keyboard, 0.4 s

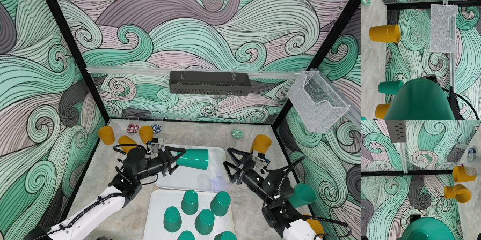R 190 571 346, -60 3 80, 4 100 -1, 92. L 10 574 355, 89 9 44, 10 -99 -1, 64. Camera 852, 1 72 69, 100 -1 0

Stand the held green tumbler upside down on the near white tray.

R> d44 f8 s10 k6 q1 l10 L> a14 f8 s12 q1 j12 x40
